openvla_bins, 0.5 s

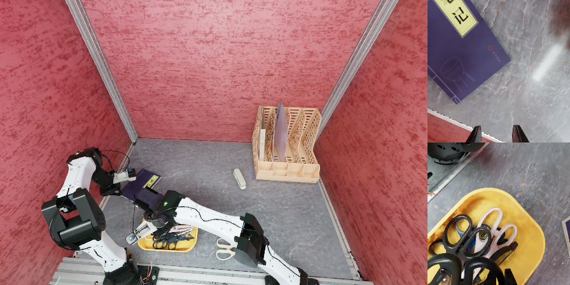R -230 324 692, -43 61 67, -63 -73 26, 7. L -427 219 806, 16 64 75, 45 63 -63, 29. Camera 862, 0 -69 -72

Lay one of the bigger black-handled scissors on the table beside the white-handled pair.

128 128 128 128 128 128 0 128 128 128 128 128 128 82
